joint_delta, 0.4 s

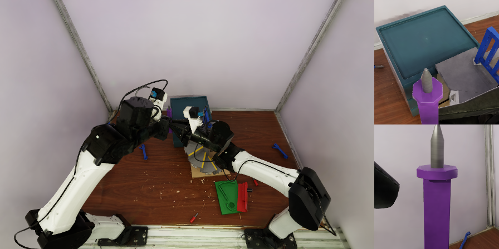R joints 44 92 66 33 -22 10, 321 100 364, 39 91 13, 92 -38 -14, 11. L joints -40 76 106 -59 -13 -9, 296 121 418, 80 -34 -50, -38 -93 3, 33. Camera -110 35 874, 64 1 -77, 2 -100 0

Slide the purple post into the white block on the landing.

R500500500499500500489 L517518486557514516499
